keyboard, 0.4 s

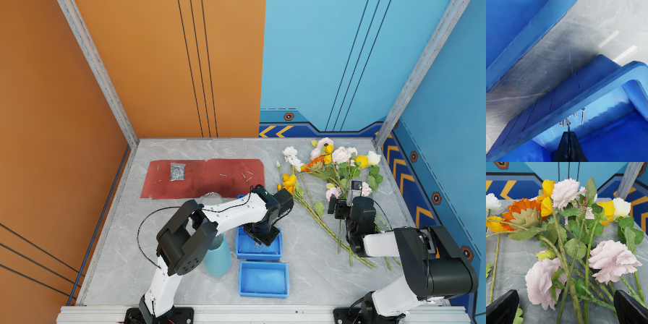R 370 817 499, 14 41 90, 99 -6 -13, 94. L 52 854 356, -1 100 -1, 77 0 -64, 2. Camera 900, 0 77 63, 100 1 0

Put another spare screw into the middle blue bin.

L> d2 w1 z15
